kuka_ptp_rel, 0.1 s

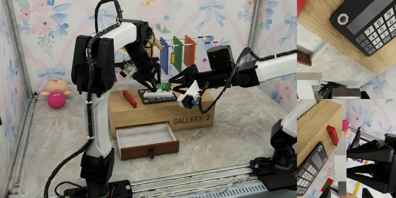R joints 55 66 42 5 1 -108, 229 9 242, 56 76 -33, -6 44 90, 36. L joints -32 95 93 -70 20 -85, 275 66 221, 6 -44 -89, 74 -58 34, 30. Camera -658 297 701, 85 -19 -49, -21 -98 0

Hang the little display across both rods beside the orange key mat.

R: PTP_REL {A1 -0.43, A2 0.60, A3 0.11, A4 0.59, A5 -0.43, A6 -0.15}
L: GRIP(0.0)
